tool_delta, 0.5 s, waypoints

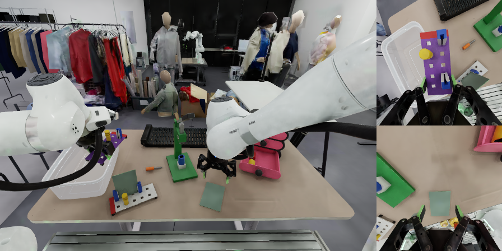R 125 533 485, 5 100 -3, 94 -6 -33, 84. L -321 426 505, -1 93 37, 97 10 -23, 70. Camera 589, 1 50 86, 100 -2 0

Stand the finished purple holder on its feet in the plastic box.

R500500500 L492408531495488480460
